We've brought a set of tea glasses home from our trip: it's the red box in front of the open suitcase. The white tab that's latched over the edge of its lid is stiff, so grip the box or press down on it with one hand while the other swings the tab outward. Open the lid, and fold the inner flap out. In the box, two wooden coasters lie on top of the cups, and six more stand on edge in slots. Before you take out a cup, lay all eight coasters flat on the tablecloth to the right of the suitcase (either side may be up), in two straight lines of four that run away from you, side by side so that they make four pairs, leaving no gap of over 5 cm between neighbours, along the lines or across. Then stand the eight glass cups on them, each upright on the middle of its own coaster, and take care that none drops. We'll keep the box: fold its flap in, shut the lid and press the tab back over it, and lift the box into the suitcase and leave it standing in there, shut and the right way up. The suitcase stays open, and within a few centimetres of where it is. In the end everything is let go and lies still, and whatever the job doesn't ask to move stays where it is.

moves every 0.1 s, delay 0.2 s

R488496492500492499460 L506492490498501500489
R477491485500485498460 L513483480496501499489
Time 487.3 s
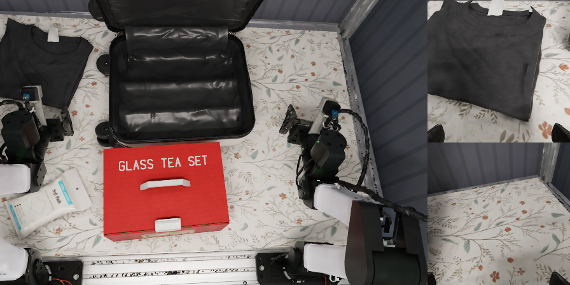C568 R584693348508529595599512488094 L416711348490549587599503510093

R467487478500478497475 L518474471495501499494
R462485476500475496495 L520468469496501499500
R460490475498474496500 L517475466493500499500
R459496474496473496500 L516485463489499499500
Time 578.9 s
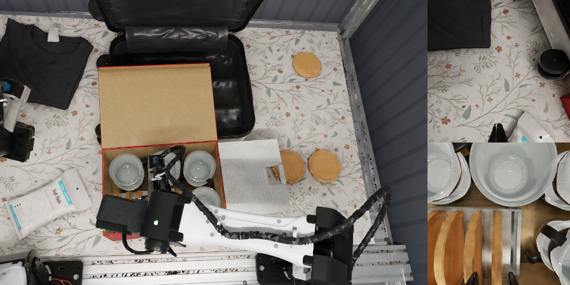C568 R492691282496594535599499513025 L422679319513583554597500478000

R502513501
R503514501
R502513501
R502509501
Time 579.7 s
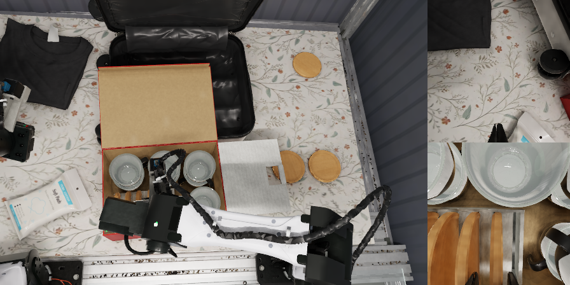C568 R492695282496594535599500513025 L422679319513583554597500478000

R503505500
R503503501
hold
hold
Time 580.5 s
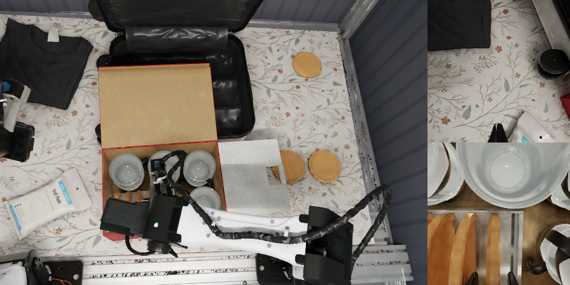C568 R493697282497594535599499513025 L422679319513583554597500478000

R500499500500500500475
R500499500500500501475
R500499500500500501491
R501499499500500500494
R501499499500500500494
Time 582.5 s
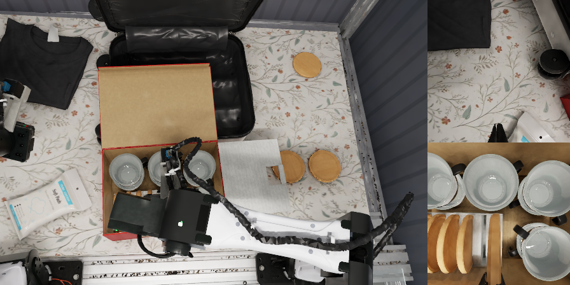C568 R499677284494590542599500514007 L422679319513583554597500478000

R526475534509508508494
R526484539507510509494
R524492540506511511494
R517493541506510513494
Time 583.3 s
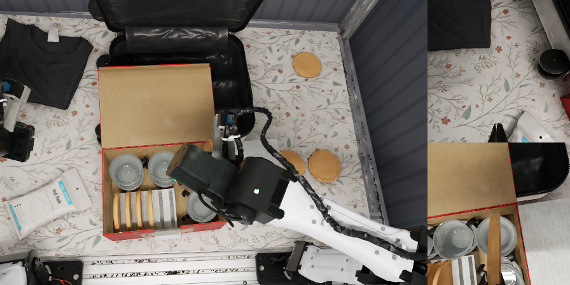C568 R518666303492583555599512496007 L422679319513583554597500478000

R509492539505507518494
R509492540506507518494
R509492540507507519494
R508492540507507519494
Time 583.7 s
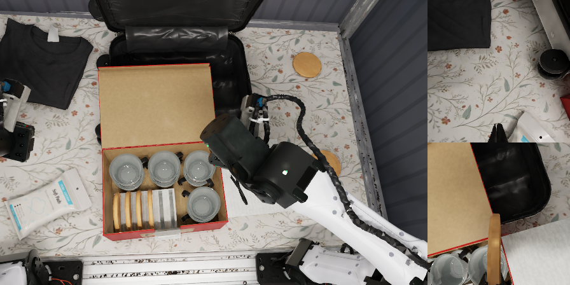C568 R527666314491580560596524483007 L422679319513583554597500478000

R509491541508508520494
R510490542509508520494
R511491543509508520494
R511490543510508520494
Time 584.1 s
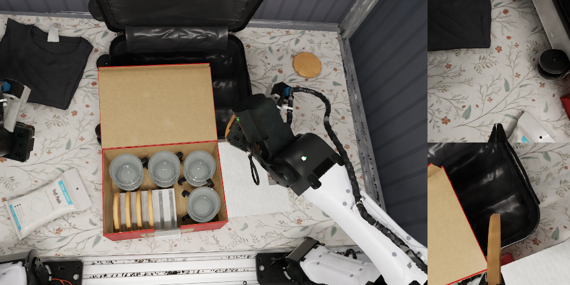C568 R536667325490577563589536471007 L422679319513583554597500478000

R512490543511509519494
R512490543511509519494
R513492545511510520494
R513494547511510520494
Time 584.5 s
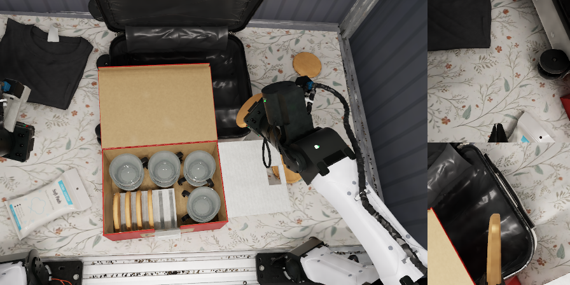C568 R545669334489573568579548461007 L422679319513583554597500478000

R513499548511510519494
R512500548511510519494
R512500549512509518494
R512500549513509518494
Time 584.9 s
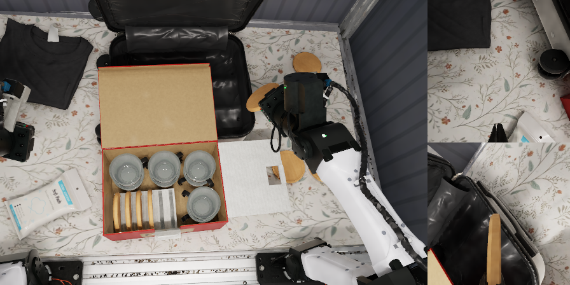C568 R553672344491569572565559452007 L422679319513583554597500478000

R512501550513508518494
R512502550513508517494
R512503550514507517494
R512504549514507516494
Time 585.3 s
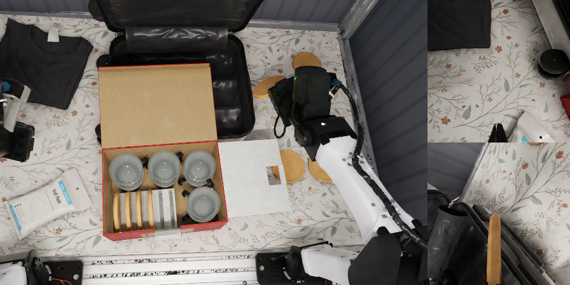C568 R560679355492566575551567446007 L422679319513583554597500478000

R511505549514507516494
R511504550514507516494
R511504550514507515494
R511502550515507515494
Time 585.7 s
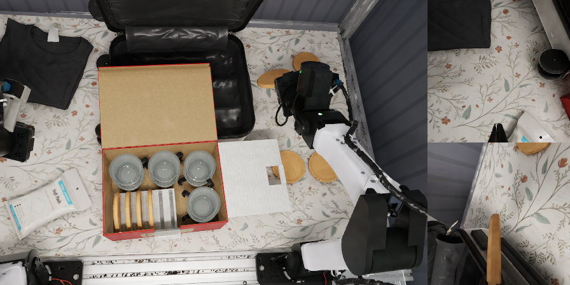C568 R565687365493563578537574444007 L422679319513583554597500478000

R512499552516507514494
R512495554517507514494
R513494555518507514494
R514495554518507514494
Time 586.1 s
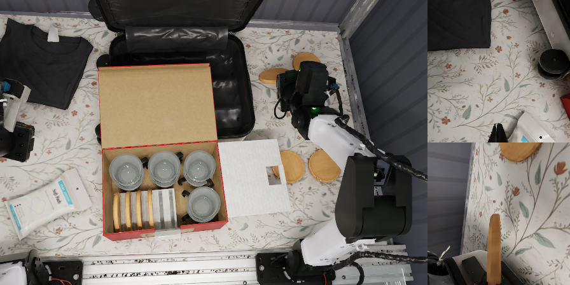C568 R570698374495561579523578441007 L422679319513583554597500478000

R513499552517507513494
R511499548516506512494
R507493539515504509494
R504492532514502507494
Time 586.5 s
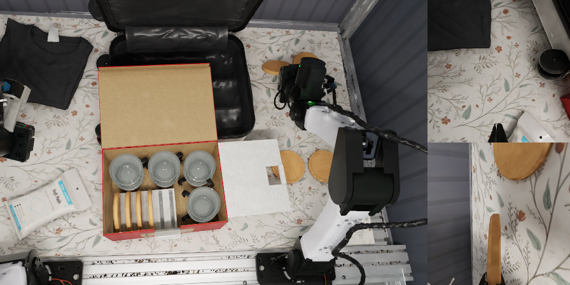C568 R574705385497557582509582444007 L422679319513583554597500478000

R503492528513500504494
R503494527512500503494
R503496524511499502494
R503494523511499502494
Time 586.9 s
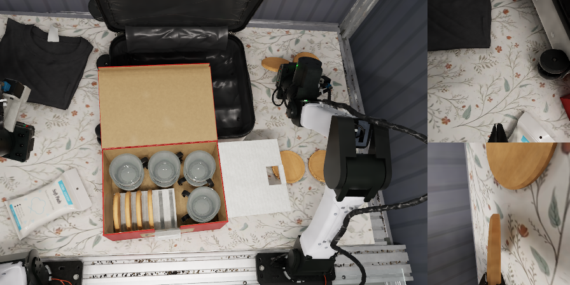C568 R575710390498554584503584446007 L422679319513583554597500478000

R503490521511499502494
R503493519509499502494
R502495516508499502494
R502498516508499502494
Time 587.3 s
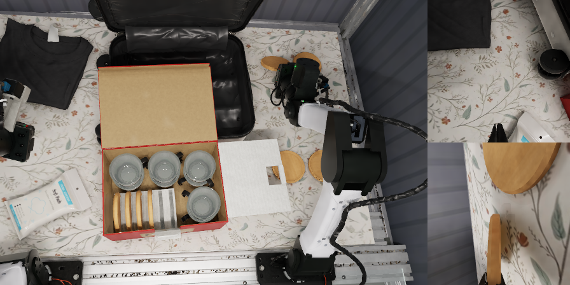C568 R575712392498552585502585448007 L422679319513583554597500478000

R502500515508499502494
R502501514507498502494
R502500512506498501494
R502500511505498501494
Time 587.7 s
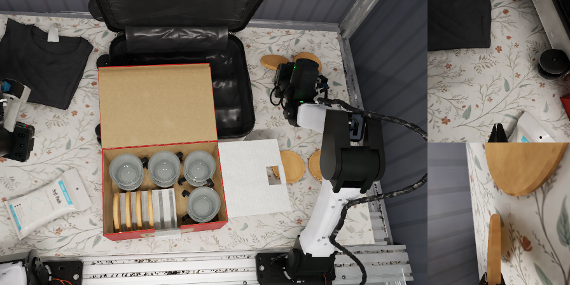C568 R575712393498550587502587450007 L422679319513583554597500478000

R502499510504498501494
R502499510504498501494
R502499510504498501494
R502499510504498501494
R501499509504498501494
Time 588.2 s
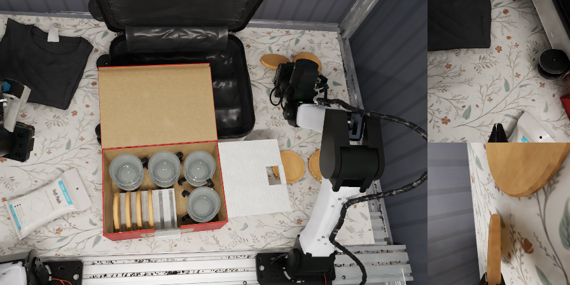C568 R575712394498549587502587451007 L422679319513583554597500478000

R500499505503499501494
R499498503
R499498502
R499498501
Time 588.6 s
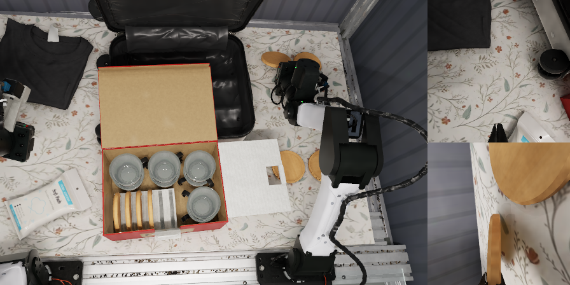C568 R576713396497547588501588453007 L422679319513583554597500478000

R499498501
R499498501
R500498501
R500498501
R500498501
R500498501
R500498501
R500498501
R500498501500500500539
R500498501501500500539
R500499500500500500527
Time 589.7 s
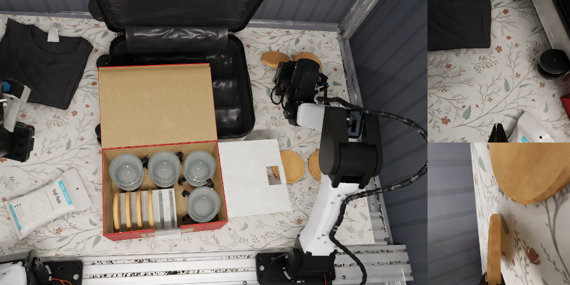C568 R576713396496546589501589454012 L422679319513583554597500478000

hold
hold
hold
hold
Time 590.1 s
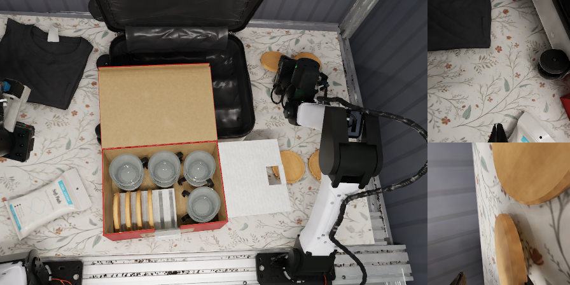C568 R576712397496546589501589454045 L422679319513583554597500478000

hold
R500500487
R501500474
R501488469
R501466474
R499449482504500500500
R496447482503500500500
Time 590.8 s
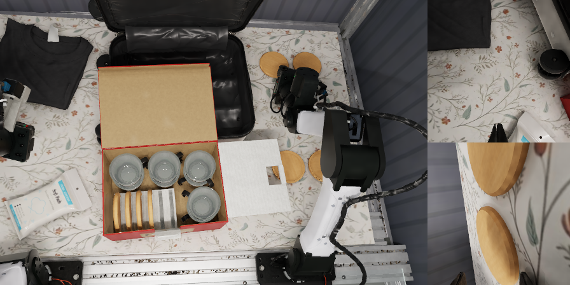C568 R576715390496549587501587451044 L422679319513583554597500478000

R487460475499495496500
R481475468494491491500
R474487463491488488500
R467491460490486487500
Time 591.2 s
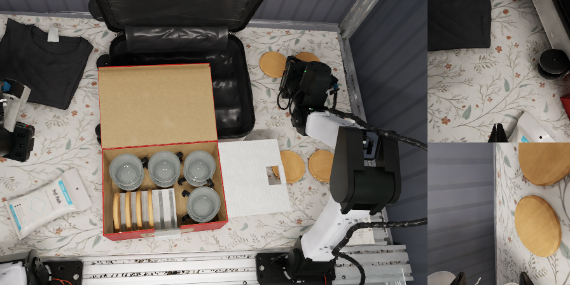C568 R576698386496543590502590457044 L422679319513583554597500478000

R466491459490485487500
R468491458491485486500
R469491458491486486500
R470493457491486486500
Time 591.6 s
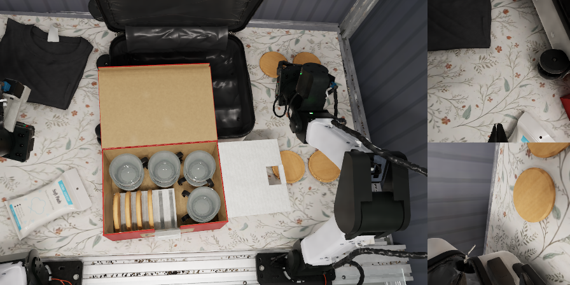C568 R567692376490549587518587453044 L422679319513583554597500478000

R471494457491486485500
R473495457490487485500
R475496456490488484500
R476496456490488484500
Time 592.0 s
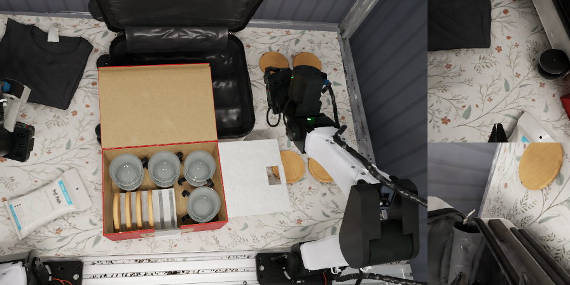C568 R556685366482554582535582454044 L422679319513583554597500478000

R476495457491488484500
R477493459492488484500
R477492460493489484500
R478491460494489484500
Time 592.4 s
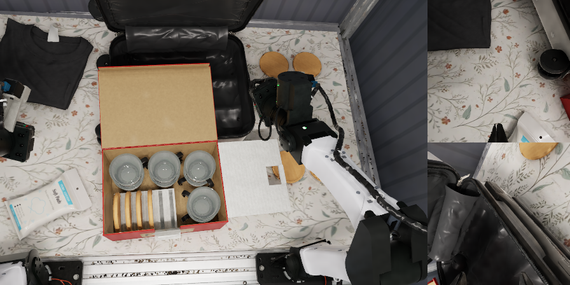C568 R546683354478562575551573455044 L422679319513583554597500478000

R478493459494489484500
R479494459494489484500
R480496460494490484500
R481497460494490484500
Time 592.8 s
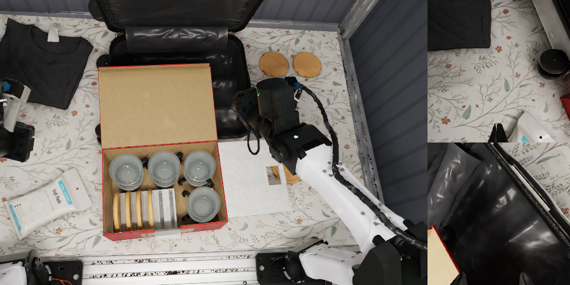C568 R535680343475568569566564461044 L422679319513583554597500478000

R482499460494491484500
R483500460494491484500
R484502460495491484500
R485504461495491484500
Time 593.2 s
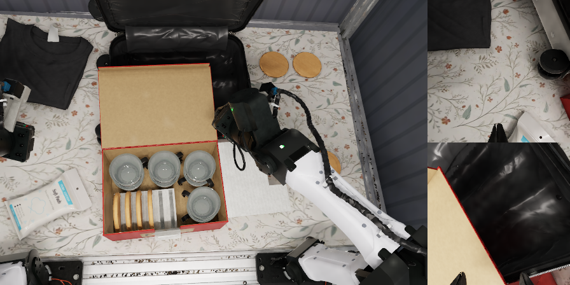C568 R525679332474574562578553468044 L422679319513583554597500478000

R485508462494492483500
R485511463494492483500
R485513463494493483500
R487514463494493483500
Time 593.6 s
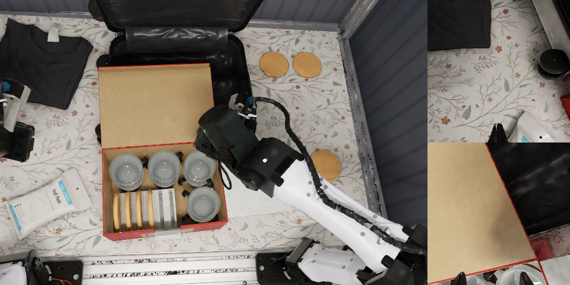C568 R515678320474579555588543479045 L422679319513583554597500478000

R487512464495493483500
R487511465496493483500
R487511465496493483500
R488511466496493483500
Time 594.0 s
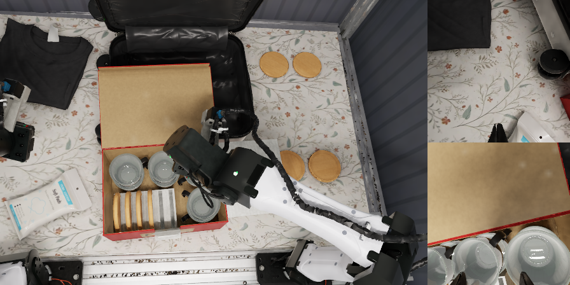C568 R505681308477585548594531489045 L422679319513583554597500478000

R489512466496493483500
R489512466497493482500
R492511468497493483500
R495509472498494484500
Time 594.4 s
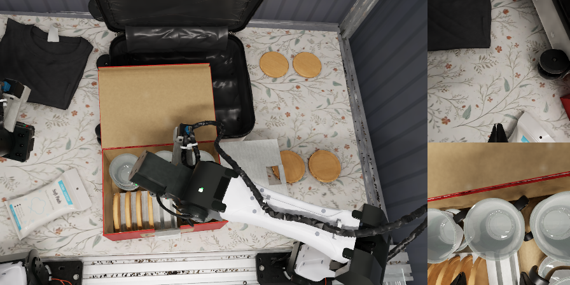C568 R495684297481589541598521500045 L422679319513583554597500478000

R501508478498496485500
R508506486499498487500
R509506488500499488500
R510505488500499489500
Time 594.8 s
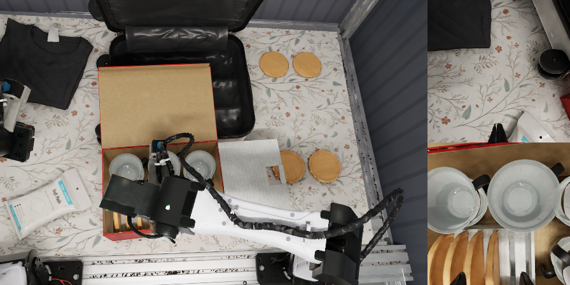C568 R487686289485592537599513508045 L422679319513583554597500478000

R507505487500498489500
R508505489500498490500
R509505491500499490500
R510504492500499490500
